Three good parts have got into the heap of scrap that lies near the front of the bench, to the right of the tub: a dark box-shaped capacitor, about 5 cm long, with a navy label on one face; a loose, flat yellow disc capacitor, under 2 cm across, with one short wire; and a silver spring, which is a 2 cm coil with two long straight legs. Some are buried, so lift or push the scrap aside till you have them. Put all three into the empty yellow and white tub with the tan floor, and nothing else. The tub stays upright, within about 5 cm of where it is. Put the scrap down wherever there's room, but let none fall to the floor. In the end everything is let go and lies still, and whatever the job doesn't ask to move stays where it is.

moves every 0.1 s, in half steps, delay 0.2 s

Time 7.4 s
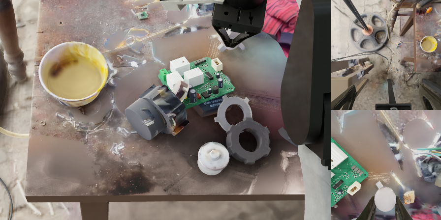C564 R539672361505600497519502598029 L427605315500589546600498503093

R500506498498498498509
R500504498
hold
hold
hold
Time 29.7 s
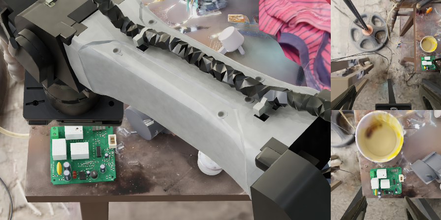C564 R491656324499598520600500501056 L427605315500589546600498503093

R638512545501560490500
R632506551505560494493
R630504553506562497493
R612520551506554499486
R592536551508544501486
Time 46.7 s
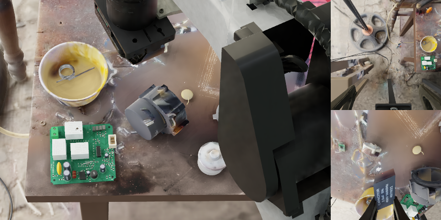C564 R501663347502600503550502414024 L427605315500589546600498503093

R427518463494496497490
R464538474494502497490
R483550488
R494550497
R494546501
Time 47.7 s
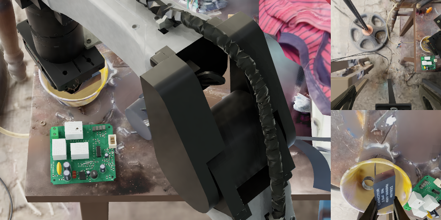C564 R484672340503600501558499418024 L427605315500589546600498503093

R496512500
R500510502500502498514
R504510502498502498509
R504510502498502498505
R504508502
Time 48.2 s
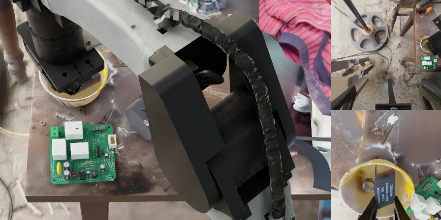C564 R483673340503600502558500418030 L427605315500589546600498503093

R504506502
R502504502
R502504502
R502504502
R502502502
hold
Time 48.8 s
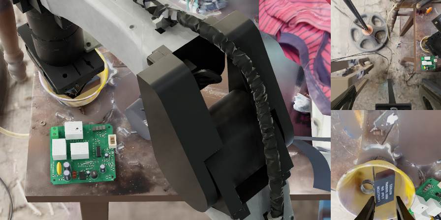C564 R484674340503600501558499418032 L427605315500589546600498503093

R500498502
R500496502
hold
hold
hold
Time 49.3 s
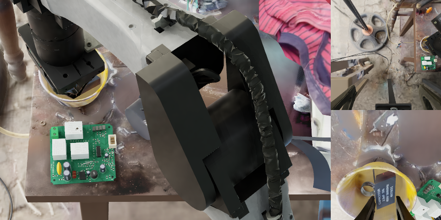C564 R484674341503600501557499418032 L427605315500589546600498503093

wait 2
R502480500
R500460500
R500422500
R502394498500500502500
R549414493496486500500
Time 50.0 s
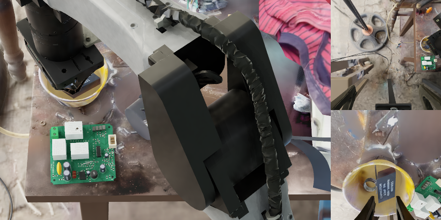C564 R483670341503600501557499418032 L427605315500589546600498503093

R598448483492472497500
R641480479488460495500
R646474490496452504500
R630464506505444513500
R620466509509438515500
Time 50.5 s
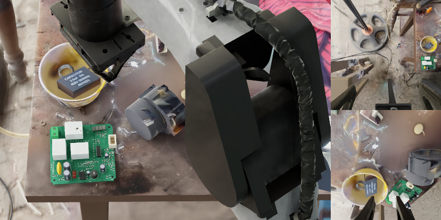C564 R499661340506600495563492423032 L427605315500589546600498503093

R595494511509442513494
R577522509509448511494
R537536510509460509500
R507534511511470509500
R487510515515478511500
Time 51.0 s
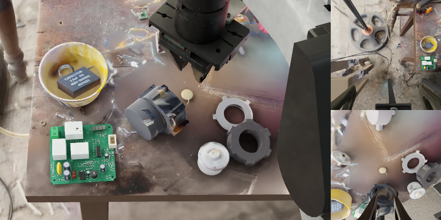C564 R525663340504600493580492440027 L427605315500589546600498503093

R483496514513486509500
R483486510511490509500
R485484507509492507500
R485484505509492507500
R485484505509494507500
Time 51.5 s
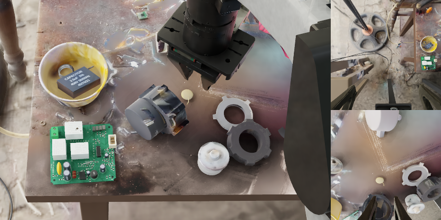C564 R526667341503600495584495446027 L427605315500589546600498503093

R488484501507494507500
R490486501506496505500
R494492499
hold
R500504496
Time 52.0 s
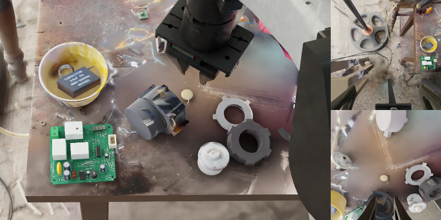C564 R524665342500600499586499449027 L427605315500589546600498503093

hold
hold
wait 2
R500516500
R498530500
R498548502
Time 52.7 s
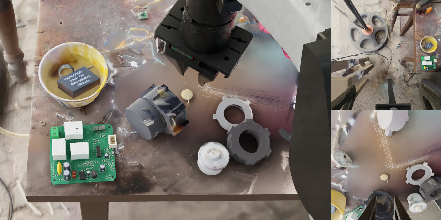C564 R524666341500600499586500449027 L427605315500589546600498503093

R498558504
R497558508
R497556508
R497552508
R500552504
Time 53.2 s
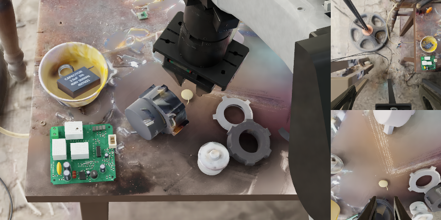C564 R524672341499600500586500449027 L427605315500589546600498503093

R500544502
R502534500
R502528500
R502526498494502497500
R502526496494502497500
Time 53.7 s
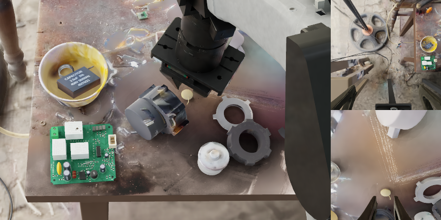C564 R524675342499600501586502449027 L427605315500589546600498503093

R503526494492502497500
R502522496494502497500
R502514496
hold
hold
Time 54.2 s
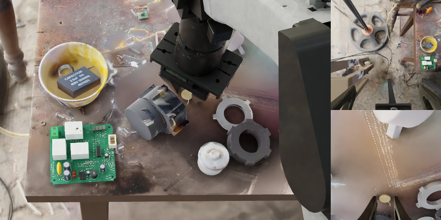C564 R524678341500600499586500449027 L427605315500589546600498503093

R500502500500500500494
R500504500500500500494
R502504500500500500488
R502506498498500500488
R502506498498500498490
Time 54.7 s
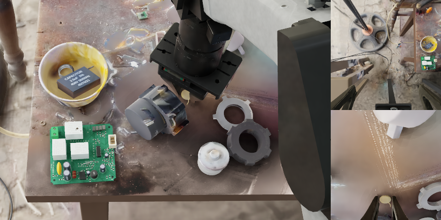C564 R524679341499600499586500449020 L427605315500589546600498503093

R502508496498500498492
R502510496498500498495
R504510496498500498495
R504498496498500498504
R504484496
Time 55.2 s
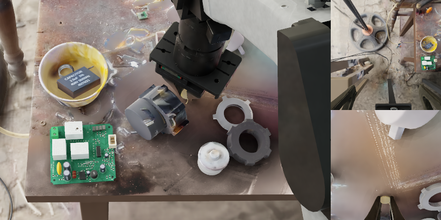C564 R523679342499600500586500449015 L427605315500589546600498503093

R502460496
R504436496
R502416500
R502406502
R502414498
R502420496
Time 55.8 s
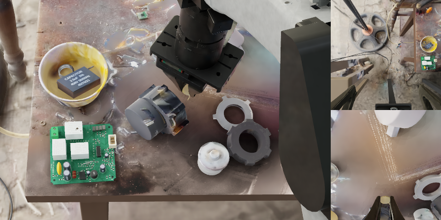C564 R524674342500600497586498449015 L427605315500589546600498503093

R502438496
R502452498
R502458498
R502460502506500501500
R500460504508500503500
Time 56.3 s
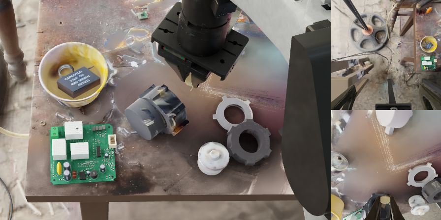C564 R524668341501600495586497449015 L427605315500589546600498503093

R499460506508500503500
R499464506508500503500
R499476506506500501500
R502492502
R502504498
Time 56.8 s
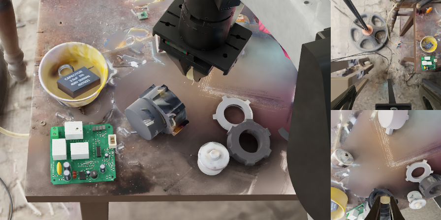C564 R524663341500600498586499449015 L427605315500589546600498503093

R502506500
R502506500
R500506500
R500506500
R500506500
R500506500
R500506500
R500506500
R500506500
R483496514506488501500
R465486529514478501500
R428486537520450502500
R398490540522428502500
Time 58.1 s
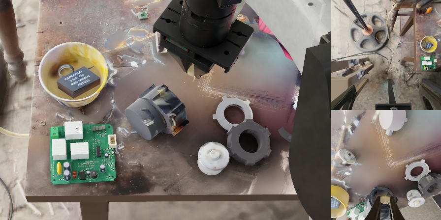C564 R523662342500600500586500450015 L427605315500589546600498503093

R380502537520412502500
R376508534518406500500
R383514531518402498500
R387516529516402498500
R408524519513410495500
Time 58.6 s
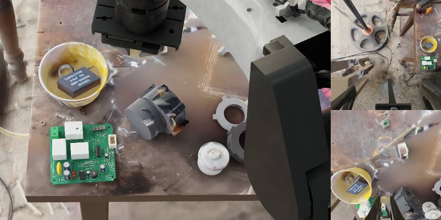C564 R502660347496599510600505492015 L427605315500589546600498503093

R424530513509420493500
R455546506505442492500
R475556508503462494500
R489554509502478498500
R495552508502488500500
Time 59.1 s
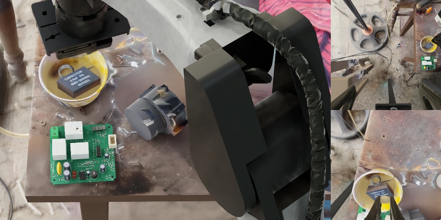C564 R486666348494599513592501539015 L427605315500589546600498503093

R497546506500492500500
R495542508
R495532508
R498526504
R500522502
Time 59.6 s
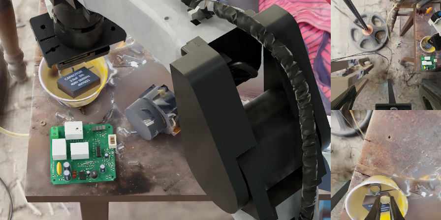C564 R486672349494599513590500544015 L427605315500589546600498503093

R500520500
R500520500
R500518500
R500516500
R502512500
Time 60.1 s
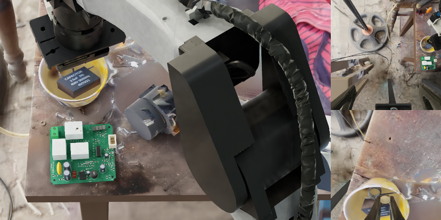C564 R485673349493599514589500545015 L427605315500589546600498503093

R502506498500500500514
R498500500500500502508
hold
R498494502
R498494500
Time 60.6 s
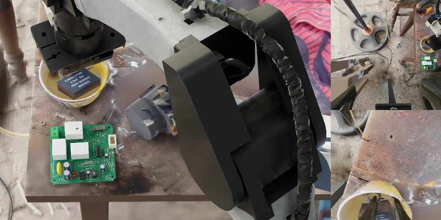C564 R486675349494599513589500546024 L427605315500589546600498503093

R498494500
R500494502
R500496502
R500494502
R498496500
R498496500
R498496500
R500496502
R500496502
R498496500
R498474500
R500452500
R505412494
R509380487
R530380459
R549388432
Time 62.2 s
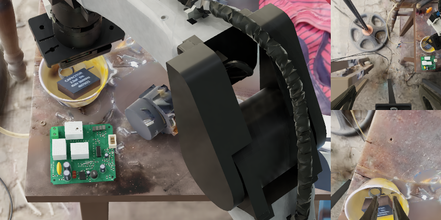C564 R485670349494599513589500546023 L427605315500589546600498503093

R553420429498500498540
R544450440496500498540
R525482468496500498540
R516500481496500496531
R509502489496500498523
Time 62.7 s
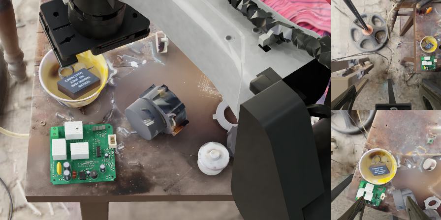C564 R491652340492599515589500546066 L427605315500589546600498503093

R507498493498500498508
R507496493
R505496492
R505496494
R505496494
R504496496
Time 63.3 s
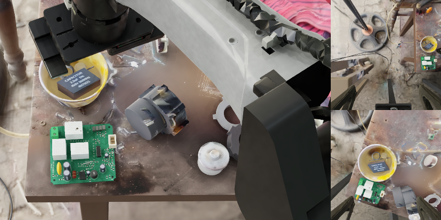C564 R492653339493599514589500546092 L427605315500589546600498503093

R502496498
R500494500
hold
hold
hold
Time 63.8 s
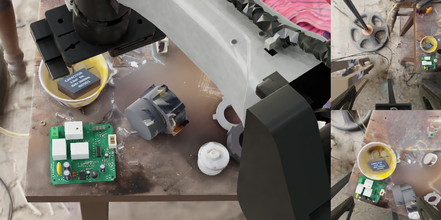C564 R493652338493599513589500546092 L427605315500589546600498503093

hold
hold
hold
hold
hold
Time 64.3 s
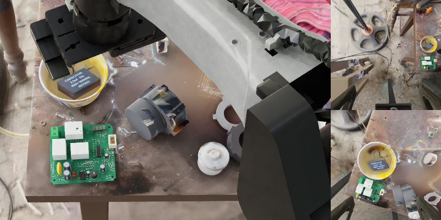C564 R493652338493599513589500546092 L427605315500589546600498503093

hold
hold
hold
hold
hold
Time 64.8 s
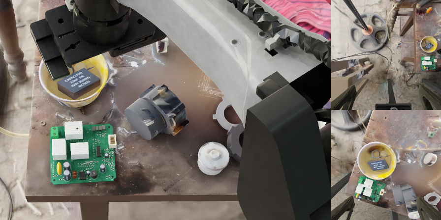C564 R493652338493599513589500546092 L427605315500589546600498503093

hold
hold
hold
hold
hold
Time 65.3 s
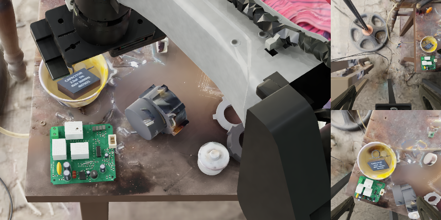C564 R493652338493599513589500546092 L427605315500589546600498503093

done
